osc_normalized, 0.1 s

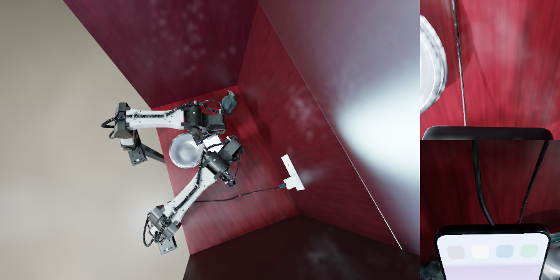R 391 -33 167, 16 15 -98, -98 -6 -17, 93. L 383 81 163, 18 -12 -97, 98 6 18, 76. Camera 309 -113 1025, 8 20 -98, 92 -38 0

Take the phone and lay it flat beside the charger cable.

[0.004, 0.003, -0.019, 0.000, 0.000, 0.000, -0.99, 0.000, 0.000, 0.000, 0.000, 0.000, 0.000, 0.25]
